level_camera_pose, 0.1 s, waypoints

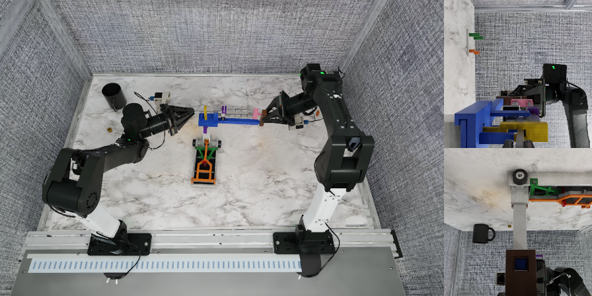R 158 716 515, -75 66 3, -4 1 -100, 20. L -91 702 524, 90 1 44, 2 -100 -1, 8. Camera 923, 2 87 48, 100 -2 0
R539679379425566503496501400020 L477675381590501544502400499008

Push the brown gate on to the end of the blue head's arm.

R539679379425566503497501400000 L477675381590501544501400499008
